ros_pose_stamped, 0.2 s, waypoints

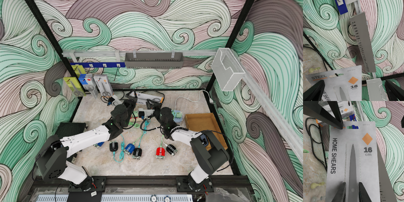R 409 -40 253, 82 57 2, 15 -25 96, 19. L 405 55 307, 99 -14 -2, -3 -32 95, 95. Camera -108 -69 883, 64 1 -77, 0 -100 -1
right_pose: {position: {x: 0.4089, y: -0.0395, z: 0.2530}, orientation: {x: 0.412, y: 0.565, z: 0.675, w: 0.237}}
right_gripper: {position: 0.0195}
left_pose: {position: {x: 0.4047, y: 0.0551, z: 0.3066}, orientation: {x: 0.608, y: 0.374, z: 0.538, w: 0.448}}
left_gripper: {position: 0.0952}

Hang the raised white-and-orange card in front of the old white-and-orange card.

right_pose: {position: {x: 0.4169, y: -0.0275, z: 0.2830}, orientation: {x: 0.368, y: 0.534, z: 0.714, w: 0.265}}
right_gripper: {position: 0.0137}
left_pose: {position: {x: 0.4066, y: 0.0583, z: 0.3068}, orientation: {x: 0.607, y: 0.378, z: 0.536, w: 0.449}}
left_gripper: {position: 0.0960}
